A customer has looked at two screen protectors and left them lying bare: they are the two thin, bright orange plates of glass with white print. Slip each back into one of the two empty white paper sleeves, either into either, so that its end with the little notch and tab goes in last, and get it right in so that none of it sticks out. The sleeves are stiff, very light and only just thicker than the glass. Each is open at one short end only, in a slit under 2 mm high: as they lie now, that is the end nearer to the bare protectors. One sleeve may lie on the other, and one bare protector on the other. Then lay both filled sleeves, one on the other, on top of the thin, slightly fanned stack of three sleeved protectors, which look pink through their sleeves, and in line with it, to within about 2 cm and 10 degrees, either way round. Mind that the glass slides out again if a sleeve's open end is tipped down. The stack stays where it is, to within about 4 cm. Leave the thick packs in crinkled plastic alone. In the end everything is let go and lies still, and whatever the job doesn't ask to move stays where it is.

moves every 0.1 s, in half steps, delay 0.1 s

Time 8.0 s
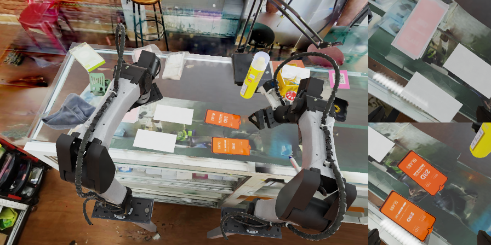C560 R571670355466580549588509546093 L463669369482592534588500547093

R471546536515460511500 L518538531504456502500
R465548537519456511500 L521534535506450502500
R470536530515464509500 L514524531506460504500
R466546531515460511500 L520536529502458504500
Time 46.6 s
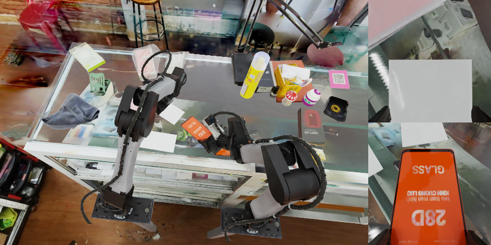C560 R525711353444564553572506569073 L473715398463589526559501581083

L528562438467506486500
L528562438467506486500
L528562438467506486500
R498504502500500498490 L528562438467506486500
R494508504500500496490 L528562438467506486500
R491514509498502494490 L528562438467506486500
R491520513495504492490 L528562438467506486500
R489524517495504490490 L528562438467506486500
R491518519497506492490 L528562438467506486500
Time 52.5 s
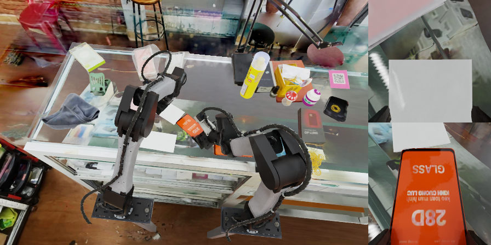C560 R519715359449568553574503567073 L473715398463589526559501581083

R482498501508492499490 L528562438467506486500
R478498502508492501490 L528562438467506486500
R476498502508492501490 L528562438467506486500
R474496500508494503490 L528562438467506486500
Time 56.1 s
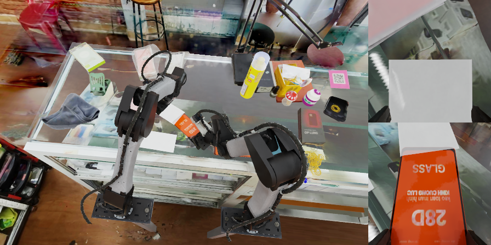C560 R516715359449567554573501568073 L473715398463589526559501581083

R484490503 L528562438467506486500
R483492511504496500490 L528562438467506486500
R479494520504494502490 L528562438467506486500
R476496528506488502490 L528562438467506486500
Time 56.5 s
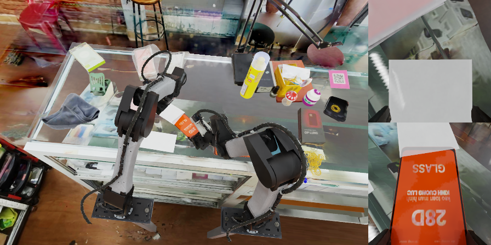C560 R515715359450567554574501567073 L473715398463589526559501581083

R474496534506484502490 L528562438467506486500
R478496532506480502490 L528562438467506486500
R480498530504478502490 L528562438467506486500
R478498530502478502490 L528562438467506486500
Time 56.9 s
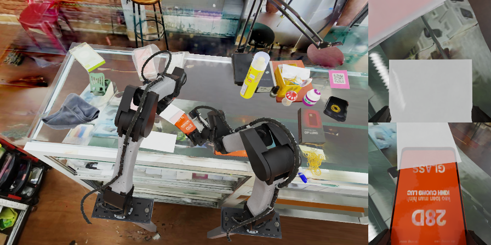C560 R512716364446566553571501571073 L473715398463589526559501581083

R476498528502478502490 L528562438467506486500
R474498526502480502490 L528562438467506486500
R472498526502482502490 L528562438467506486500
R470498524500484502490 L528562438467506486500
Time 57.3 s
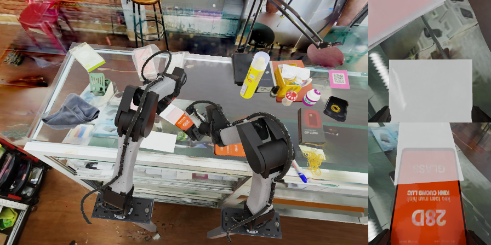C560 R509716368443565549566500576073 L473715398463589526559501581083

R472500522500488502490 L528562438467506486500
R475500516500490500490 L528562438467506486500
R477500512500492500490 L528562438467506486500
R479500512500494500490 L528562438467506486500
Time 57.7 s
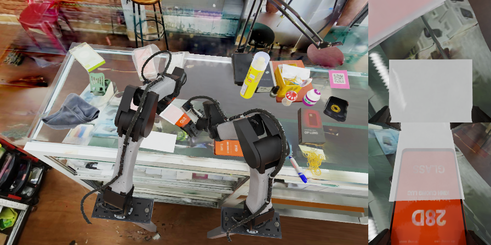C560 R505716373440565547562500578073 L473715398463589526559501581083

R479500510500494500490 L528562438467506486500
R480500507 L528562438467506486500
R484500505 L528562438467506486500
R486500503 L528562438467506486500
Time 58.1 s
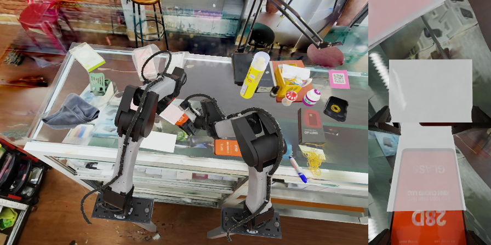C560 R503716375439565546561500579073 L473715398463589526559501581083

R490500503500496500521 L528562438467506486500
R492500501500496500521 L528562438467506486500
R494496500500496500515 L528562438467506486500
R496492500 L528562438467506486500
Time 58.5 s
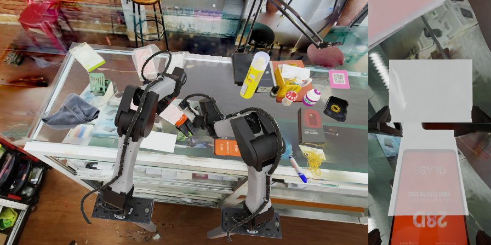C560 R502716375439565546560500580092 L473715398463589526559501581083

R496492500 L528562438467506486500
R496492500 L528562438467506486500
R496492500 L528562438467506486500
R496492500 L528562438467506486500
R496492500 L528562438467506486500
R496492500 L528562438467506486500
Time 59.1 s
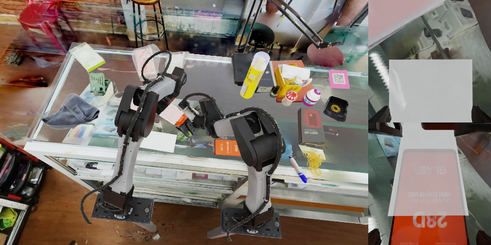C560 R502716375439565545560501580092 L473715398463589526559501581083

R496492500 L528562438467506486500
R498492500 L528562438467506486500
R498492500 L528562438467506486500
R498492502 L528562438467506486500
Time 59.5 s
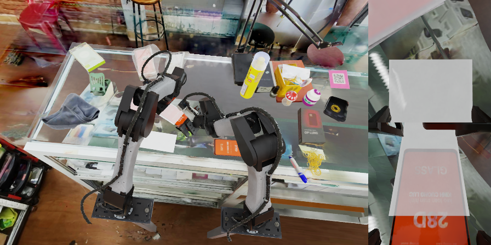C560 R502716375439565545560501580092 L473715398463589526559501581083

R498492502 L528562438467506486500
R498492502 L528562438467506486500
R498492502 L528562438467506486500
R498492502 L528562438467506486500
R498492502 L528562438467506486500
R498492502 L528562438467506486500
R498492502 L528562438467506486500
R500494502 L528562438467506486500
R500494502 L528562438467506486500
R500494502 L528562438467506486500
R500494504 L528562438467506486500
R500494504 L528562438467506486500
R500494504 L528562438467506486500
R500494504 L528562438467506486500
R500494504 L528562438467506486500
R500494504 L528562438467506486500
R500494504 L528562438467506486500
R514484495 L528562438467506486500
R525474484 L528562438467506486500
R546466469 L522552448473504490500
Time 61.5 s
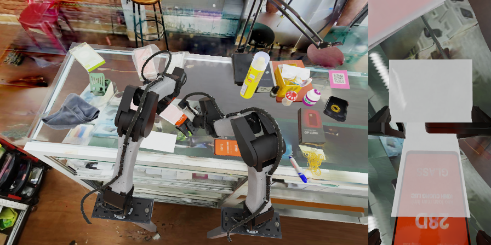C560 R501714374438564545559500581092 L473715398463589526559501581083

R565472453 L519542459479504491500
R567490455492502497500 L517538463479504491500
R571498453492498497500 L510518475488502495500
R570504447490494497500 L503496490494502496500
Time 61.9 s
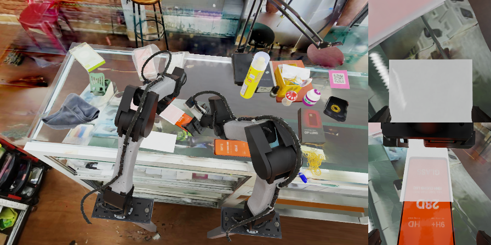C560 R509705371437562548559498580092 L473715398463589526559501581083

R566508445490494495500 L502486496496502498500
R572510443490486495500 L498468496494504494500
R572514439489478493500 L496448498493506492500
R570522435487476493500 L494436502495508490500
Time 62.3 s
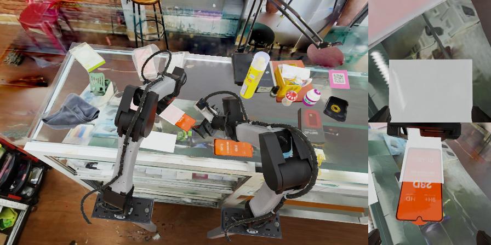C560 R518701367437562547558498581092 L473715397464590524559502581083

R571528429487472493500 L489428509495516486500
R569530421485466493500 L477420518495522482500
R555528428486470495500 L479426522497522482500
R557522430488468497500 L477432522497528480500
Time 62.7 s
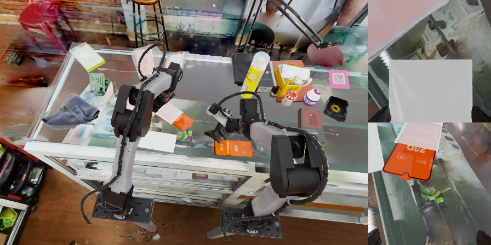C560 R532701360435566539549497587092 L471711396470594518564506577083

R557512432490466497500 L477440520492534478500
R548510440492468499500 L483446517495532480500
R555514434490468499500 L479442522495534480500
R557520426486466499500 L477444520492538478500
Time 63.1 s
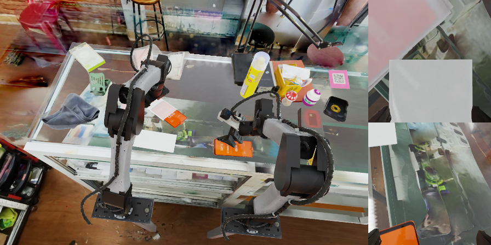C560 R542701355434568532539494592092 L466707397479597514572505570083

R545522429482470501500 L483448519493534482500
R551526424482468501500 L475458518489536483500
R550526418480464503500 L473474510481542483500
R535524429480472505500 L480490505483534487500
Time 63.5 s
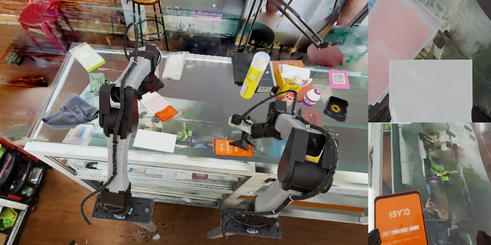C560 R552701351434570525527491596092 L463700399489599513581502559083

R525536434480474503500 L474496500479536487500
R514548437480474501500 L472490498477540486500
R508552445480478501500 L464486507483548487500
R509548453480482501500 L454488503487550491500
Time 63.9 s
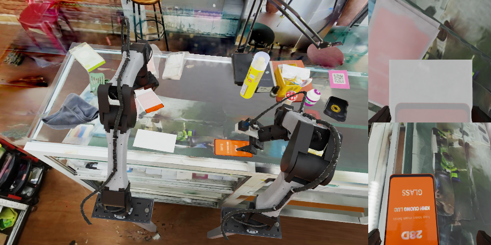C560 R558704346431571515513491599092 L458699402497600503591501543083

R505532460480490503500 L451492493492554495500
R501522464480494503500 L454492501498556496500
R499518464480498503500 L460496507508552497500
R497518464478500504500 L463500515518548497500
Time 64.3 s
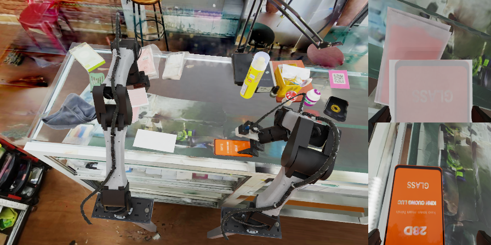C560 R560707345431572512507491599092 L450698401499600498598501521083

R498516466478500506500 L469506516534540498500
R498516466478500506500 L474488530552534498500
R498516466478500506500 L478472550570530497500
R498516466478500506500 L479464572582526498500
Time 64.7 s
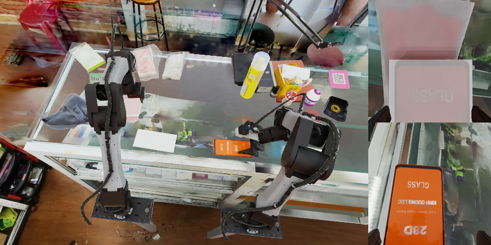C560 R560707344432572512507490599092 L446707393500600498600500503083

R498516466478502506500 L481474576580522498500
R498516466478502506500 L483480575572520497500
R498518466476502506500 L487474577560516498500
R498518466476502506500 L493468573552512498500
